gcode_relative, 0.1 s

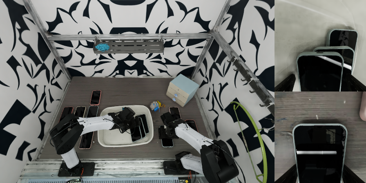R 189 -247 19, 18 -1 -98, -1 -100 1, 74. L 255 -25 38, 28 -41 -87, 16 -87 46, 90. Camera -128 -42 885, 63 -1 -78, -2 -100 0

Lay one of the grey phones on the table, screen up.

T1 G91 G1 X-0.2 Y-0.1 Z-0.8 A0.1 B0.1 C0.0 S90.2
T2 G91 G1 X-0.1 Y-1.9 Z-4.5 A0.1 B0.2 C0.0 S90.2
